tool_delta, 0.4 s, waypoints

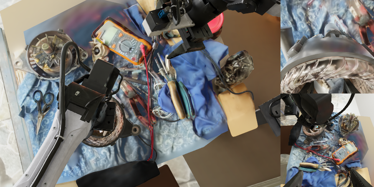R 49 759 245, -63 73 -29, -41 1 91, 76. L -109 942 94, 0 100 -2, 100 0 -9, 43. Camera 1036, 0 99 17, 100 0 0

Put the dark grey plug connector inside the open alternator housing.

R500500499500500500500 L502501498501501499483
